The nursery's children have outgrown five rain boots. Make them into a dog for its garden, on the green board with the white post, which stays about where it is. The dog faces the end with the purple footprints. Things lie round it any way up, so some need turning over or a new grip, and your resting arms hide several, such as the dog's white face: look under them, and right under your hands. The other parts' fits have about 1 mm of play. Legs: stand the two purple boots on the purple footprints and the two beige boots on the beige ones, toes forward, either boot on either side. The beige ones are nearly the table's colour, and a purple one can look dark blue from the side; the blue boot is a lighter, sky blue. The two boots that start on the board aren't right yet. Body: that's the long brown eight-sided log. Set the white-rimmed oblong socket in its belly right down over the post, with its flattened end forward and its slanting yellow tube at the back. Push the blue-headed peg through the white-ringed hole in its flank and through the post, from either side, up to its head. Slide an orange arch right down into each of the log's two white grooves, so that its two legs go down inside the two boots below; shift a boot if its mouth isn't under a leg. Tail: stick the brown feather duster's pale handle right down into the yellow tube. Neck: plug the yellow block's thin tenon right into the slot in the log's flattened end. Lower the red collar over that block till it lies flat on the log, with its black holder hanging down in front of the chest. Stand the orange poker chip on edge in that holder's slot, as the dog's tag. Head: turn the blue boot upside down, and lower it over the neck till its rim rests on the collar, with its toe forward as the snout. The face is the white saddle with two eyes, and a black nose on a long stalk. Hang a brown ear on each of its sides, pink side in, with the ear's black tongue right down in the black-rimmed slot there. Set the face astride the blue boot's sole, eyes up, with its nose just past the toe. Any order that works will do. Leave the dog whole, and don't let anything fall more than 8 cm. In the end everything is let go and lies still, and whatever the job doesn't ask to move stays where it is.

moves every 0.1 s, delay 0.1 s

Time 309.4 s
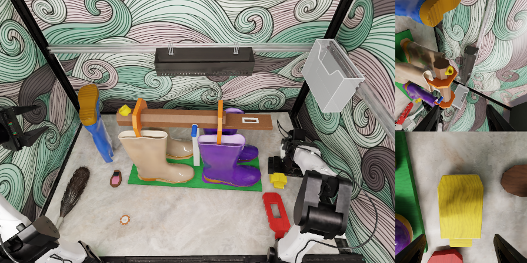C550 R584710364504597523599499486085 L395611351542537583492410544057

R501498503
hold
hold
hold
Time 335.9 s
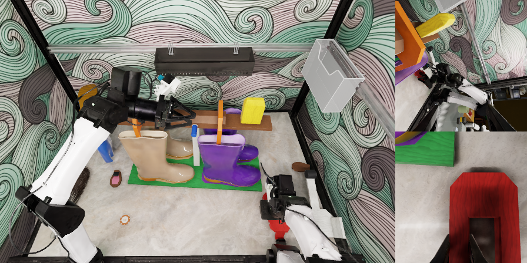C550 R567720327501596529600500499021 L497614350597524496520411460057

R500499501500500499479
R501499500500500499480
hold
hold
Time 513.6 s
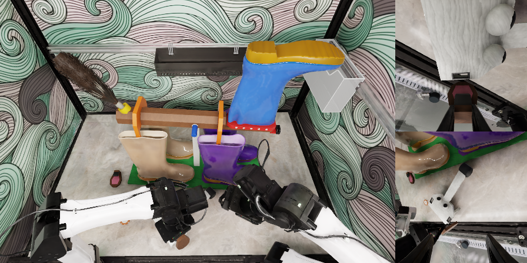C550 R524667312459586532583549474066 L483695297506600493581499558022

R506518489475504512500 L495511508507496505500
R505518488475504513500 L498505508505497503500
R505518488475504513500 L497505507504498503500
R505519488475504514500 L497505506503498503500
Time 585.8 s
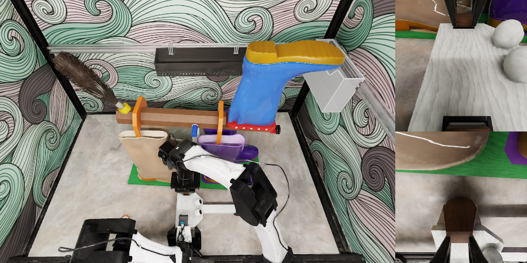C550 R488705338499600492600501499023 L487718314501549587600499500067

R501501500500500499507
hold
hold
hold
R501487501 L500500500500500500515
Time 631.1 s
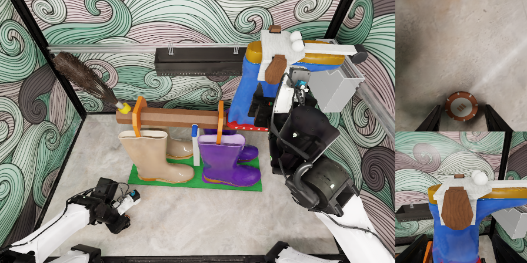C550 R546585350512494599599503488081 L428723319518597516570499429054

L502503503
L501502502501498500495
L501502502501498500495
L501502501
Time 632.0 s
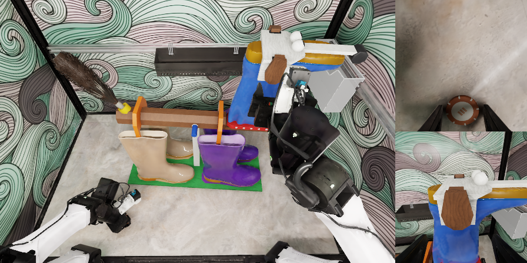C550 R546585350512494599599503488081 L428723320518597518571499429049

L499502500500499500495
L499502500500499500495
L499502500500499500495
L499502499499499500495
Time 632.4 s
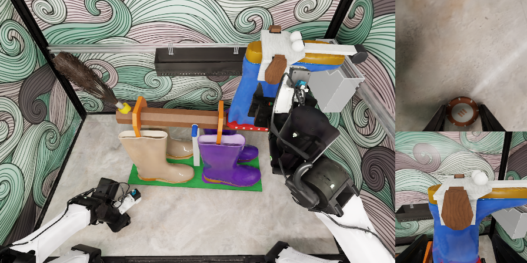C550 R546585350512494599599503488081 L429723320519597518571500430042

L498502499
L498502499
L499502498
L499502498
L499502498499500501495
L498502498499500501495
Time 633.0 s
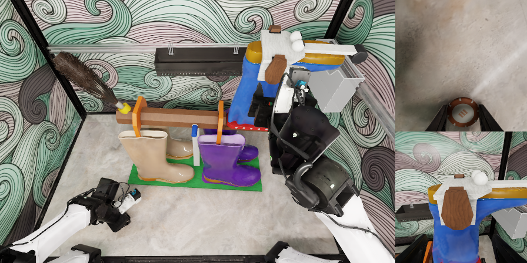C550 R546585350512494599599503488081 L429723321519596519571500430039

L498502498499500501495
L498502498499500501508
L499502498
L499489498
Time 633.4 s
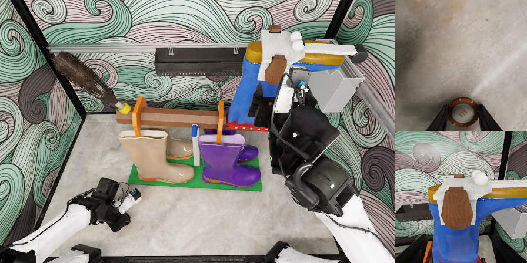C550 R546585350512494599599503488081 L429723321519596519571500430038

L498476498
L498464498
L500453500
L500464499
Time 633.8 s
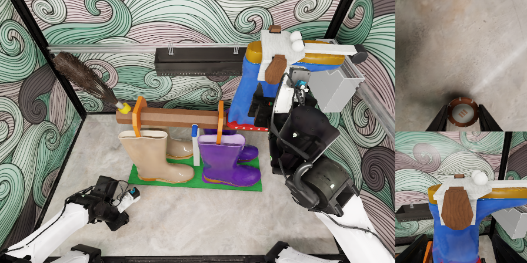C550 R546585350512494599599503488081 L428718321518597519572500430038

L499479494
L499491491496500500500
L500492494
L500491498
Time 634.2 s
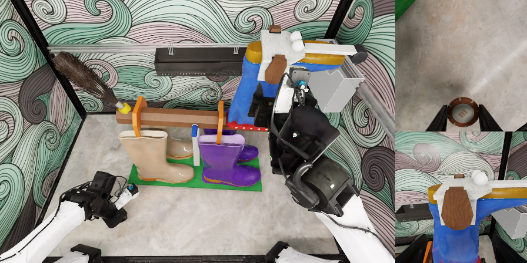C550 R546585350512494599599503488081 L428713320517597518572500430038

L501491500
L502491501
L502493502
L501496501
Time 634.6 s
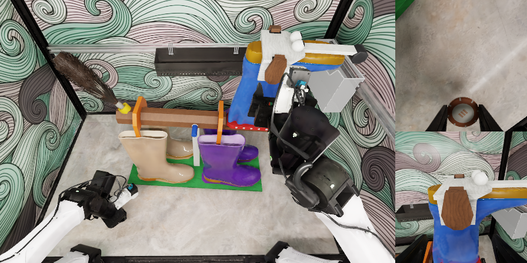C550 R546585350512494599599503488081 L428712320517597517572500430038

hold
hold
hold
hold
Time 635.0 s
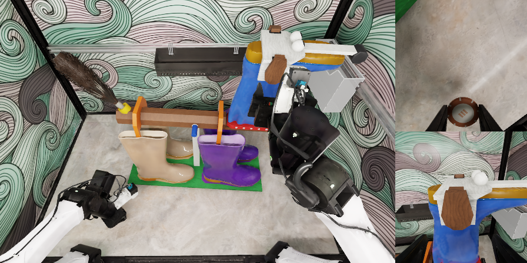C550 R546585350512494599599503488081 L428711320518597517571499430038

hold
hold
hold
R497512498498495501494 L509494506505504499500
R495525497496490503494 L519488511509508497500
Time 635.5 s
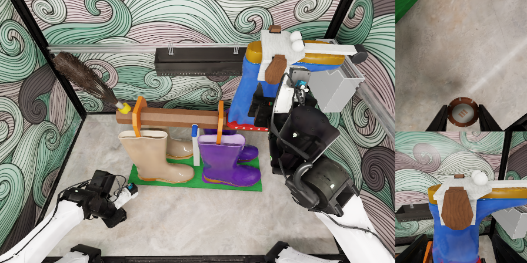C550 R546585350512494599599503488080 L429711320518597517571499430038

R493537494493485504488 L528481517513512495500
R492541492492483506491 L533477520515514494500
R492534493492485506500 L527481518513511495500
R488538493491484506491 L529480517513511495500
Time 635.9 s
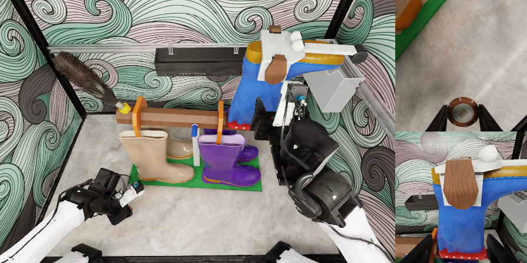C550 R545596348500500600600505500067 L436706324524594524562504422038

R486541492490482506491 L531479517514512495500
R487540493491484504495 L529480516513511496500
R486539490491483505491 L530479518515512495500
R484538488491483506491 L532479518515512495500
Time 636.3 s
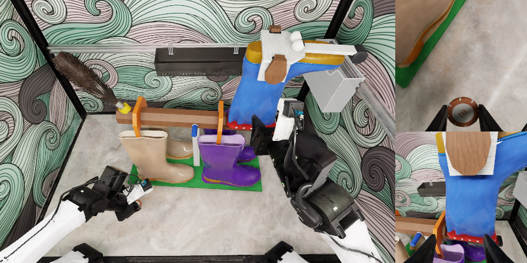C550 R543608346486508599599510513057 L445700327532589531552511415038

R486536489491484506495 L530481516514511496500
R485538488490484506491 L532478517515511496500
R485538487490483506491 L533477518516511496500
R485537488491484506495 L531478518516510496500
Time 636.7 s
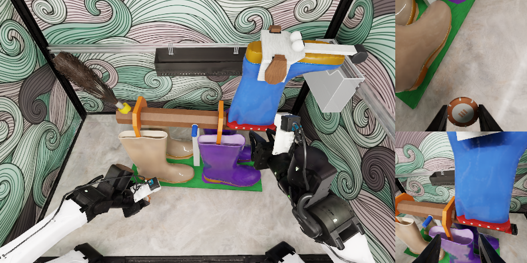C550 R540618342472514595595516526045 L454695329541584536542518411038

R483540487490484506491 L532477518517510496500
R482539485491483506491 L534476518517510495500
R483535485492484506495 L533476518517510496500
R483534485492484507491 L535474518517510495500
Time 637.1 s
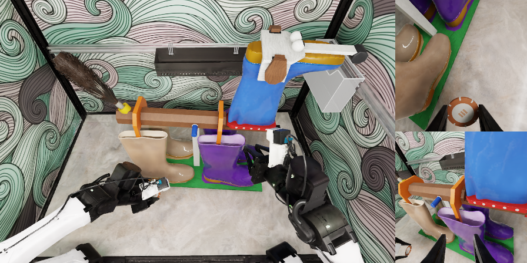C550 R536632339458522588590523537034 L463689332548578540531528409038

R481533484492483507491 L536473518518511495500
R482529485494484507495 L535474516517510495500
R483525486495484507494 L537472516519511494500
R483520486496485507494 L540470516520511494500
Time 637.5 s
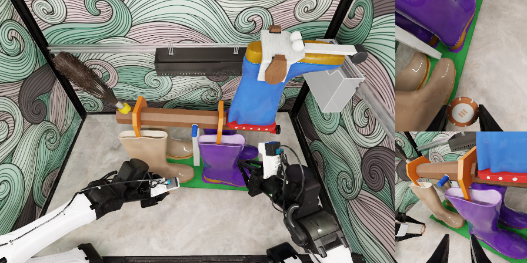C550 R532645335445528579583531547025 L473683335556571543521538410038

R486514488497487506500 L535473515518509494500
R490505490499491505500 L537470515518510494500
R495497494501495504500 L538468515519511493500
R497494497501497503500 L536471513518510494500
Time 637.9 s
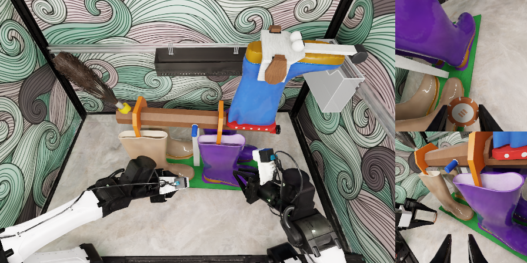C550 R528651332436529571576536554021 L483677337564563545512549414038

R499495498501499503500 L538470511518511493500
R500496499 L541469509519512492500
R500497500 L536471509517510493500
R500497500 L538469507518511492500
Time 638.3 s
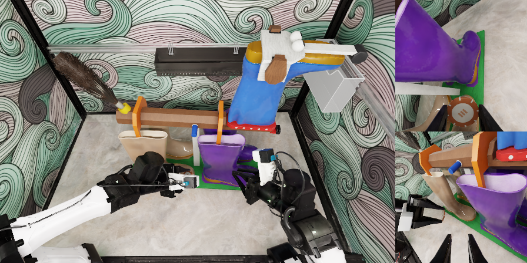C550 R528650332434528570575537555021 L493671340571554545504561421038

L540467507519513492500
L536470506517511492500
L535471504516511492500
L532473502515510492500
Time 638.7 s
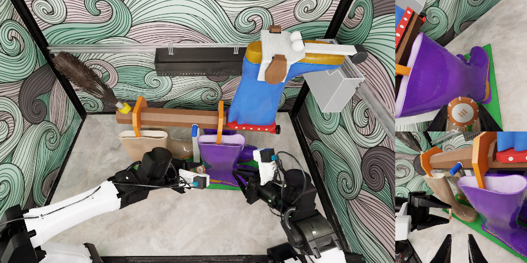C550 R528650332434527570574538555021 L503665341578545543498571430038

L531474502515510493500
L527477502513509493500
L523479502512507494500
L520482501510506494500
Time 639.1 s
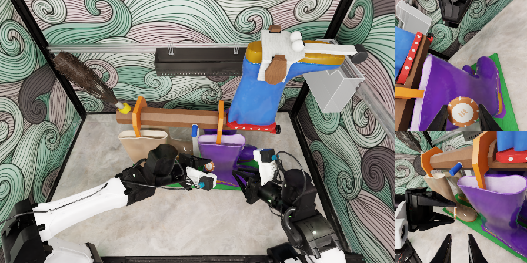C550 R528650331434526570574538555021 L510660342583538541494578438038

L519484500509505494500
L517486500508505494500
L516486501508504495500
L516486501507504495500
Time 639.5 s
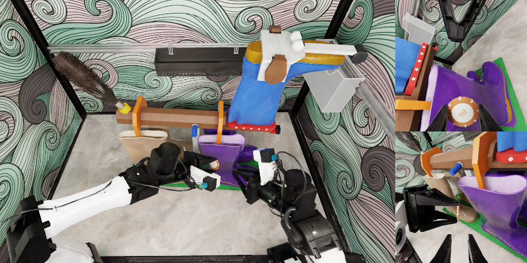C550 R528650331434526570574538555021 L514657342586534539493582443038

L516486501507504495500
L513488500506503495500
L510491500505502496500
L508492500503501496500
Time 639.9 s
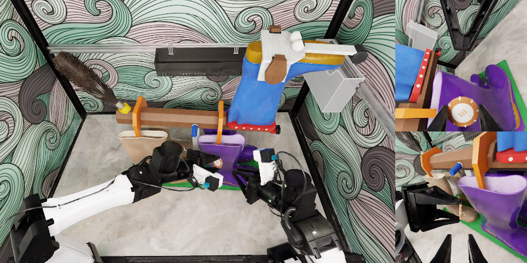C550 R528650331434526570574538555021 L516655342587532537492584446038

L508493500503501496500
L507493501503501496500
L507493501503501496500
L506495501502500497500
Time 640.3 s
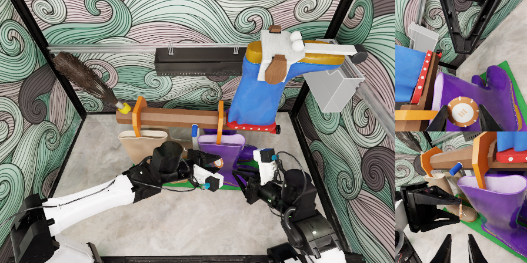C550 R528650331434526570574538555021 L517655342588530537493585448038

L504496500
L502497500
L500498502
L499499502
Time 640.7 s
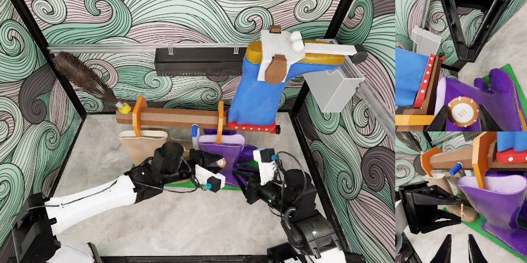C550 R528650331434526570574538555021 L518654342589527537494586449038

L499501502
L499502501
L499502502
L499502501
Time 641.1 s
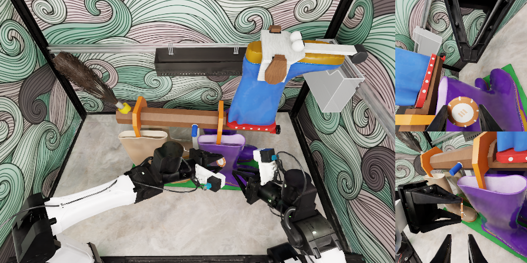C550 R528650331434526570574538555021 L518653342589527537495586449038

L499502501
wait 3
R502501501500499500500
R503501503499498501500
R502501502
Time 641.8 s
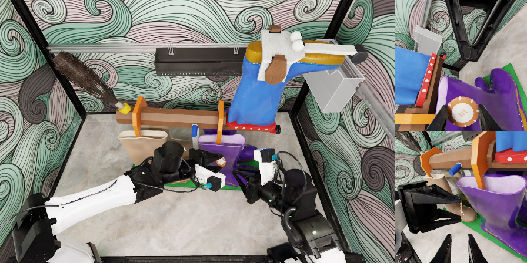C550 R528650332435526571575538554021 L518653342589527538495586449038

R498502499499496500500
R487504506500495500500
R481507514500496500500
R480508517
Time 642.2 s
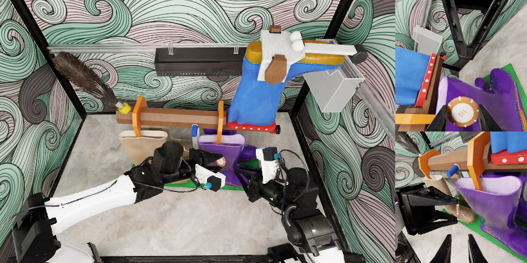C550 R528650333434526570574539555021 L518653342589527538495586449038

R483506518
R488500516
R489497514503502501500
R493497510
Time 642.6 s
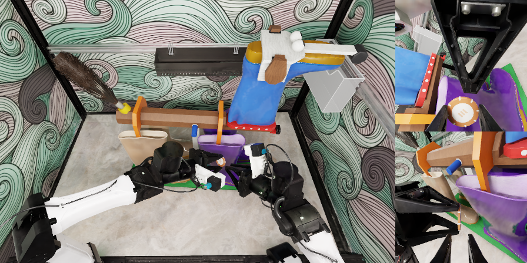C550 R523653338432528568573540556021 L518653342589527538495586449038

R494498509
R494499508
R492501508
R492502508
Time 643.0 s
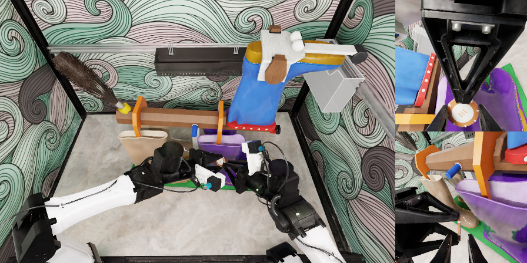C550 R521653340433527569573539556021 L518653342589528538495586449038

R494501506
R495500505
R495500503501499501495
R495500503501499501495
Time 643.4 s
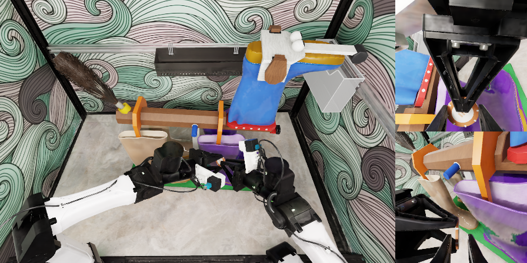C550 R520654342433527569573539555020 L518653342588528538495586449038

R495500502500499501493
R495500501500499501495
R496500500
R496499500
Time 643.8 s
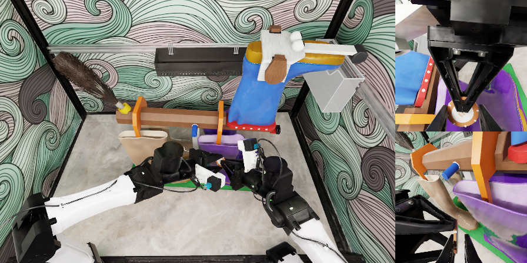C550 R519655343433527569573539555012 L518653342588528538495586449038

R497500500
R497500500
R497501500500500500493
R498501500500500500493
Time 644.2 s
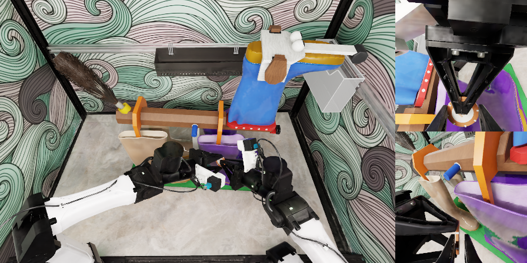C550 R518654343433527569573540556009 L518653342588528538495586449038

hold
hold
hold
hold
R501500501500500500496
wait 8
L500499499500501500517
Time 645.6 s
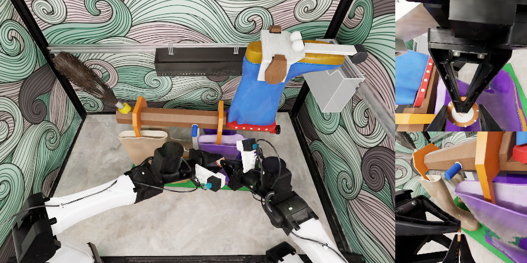C550 R518654343432527569573539556002 L518654342588528538495586449038

L500499499500501500517
L500499499500501500510
hold
hold
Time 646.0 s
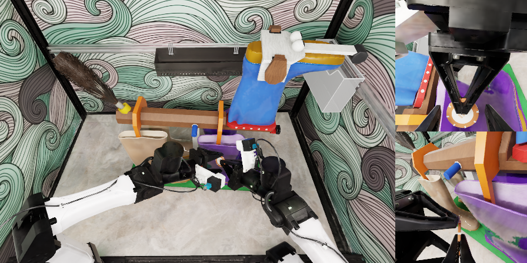C550 R518655343433527569573540556002 L518654342589528537494586449054

hold
L487496495
L473492490
L473492490
L467489488
L465492487
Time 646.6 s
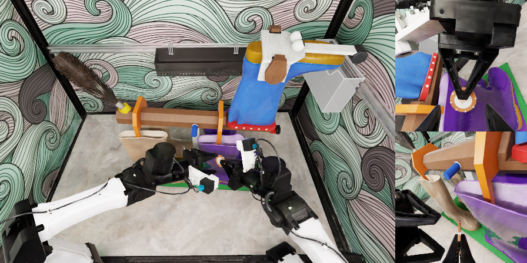C550 R518655343433527569573540556002 L513650339589526537495586449054

L481504495498499506500
L502508506496499511500
R512491501501505497498 L523515515495499515500
R525482504502509495498 L532518520494498517500
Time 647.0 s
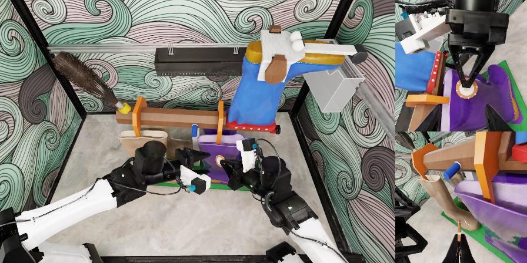C550 R518655343433527569573540556002 L510648339588530536493585448054

R526481504502510495498 L523518514495498515500
R531478505503512493498 L516517512496497514500
R534483505502513491498 L513515511497497513500
R537485506501515490498 L515513512498497512500
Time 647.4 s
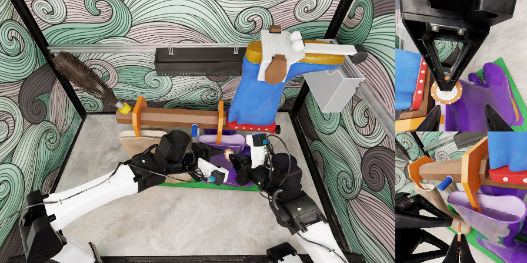C550 R526648345440526576579536550002 L519652344584542535482581444054

R540485508501516489498 L509512508498497509500
R541487509500517488498 L501511504499497507500
R539490510500516489498 L496507502499498505500
R539491511500516489498 L497503502500498503500
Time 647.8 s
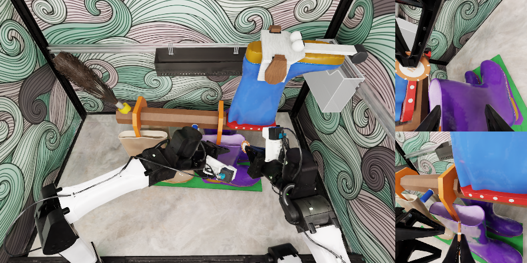C550 R538641348456526586589529536002 L523655346580549535477578442054

R540492514499516489498 L498501502
R538493515499516489498 L499500502
R538491516500516489498 L499500502
R539490516500516489498
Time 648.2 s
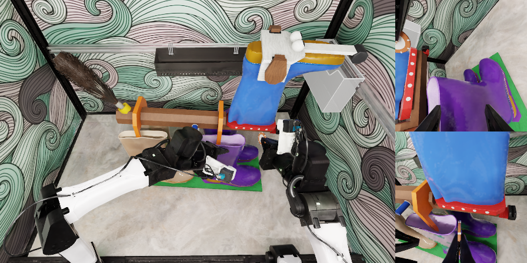C550 R550637352473528592595521522002 L522655346579550535476578442054

R534491514500513490498
R532493517500513491498
R531497520500513491498
R531501527501513491498
